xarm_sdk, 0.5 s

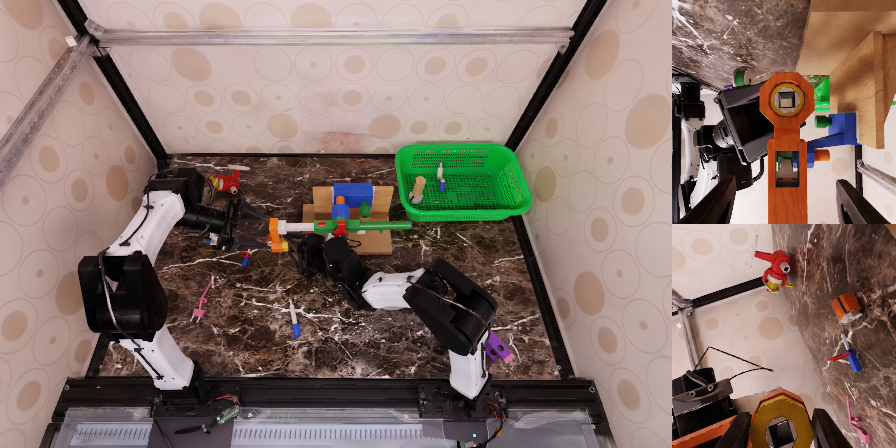R 343 102 126, 58 78 -23, -37 0 -93, 38. L 343 167 190, 3 -87 -48, 100 2 2, 64. Camera -89 -15 912, 53 0 -85, 0 -100 0
right.set_servo_cartesian([343.1, 102.0, 126.3, -103.9, 17.2, -40.6])
right.set_gripper_position(360)
left.set_servo_cartesian([342.8, 167.5, 189.9, 177.4, 61.0, 88.9])
left.set_gripper_position(602)

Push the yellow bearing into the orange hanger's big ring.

right.set_servo_cartesian([342.1, 99.9, 126.6, -105.4, 17.9, -41.1])
right.set_gripper_position(338)
left.set_servo_cartesian([342.7, 167.4, 189.9, 177.5, 61.0, 89.0])
left.set_gripper_position(603)
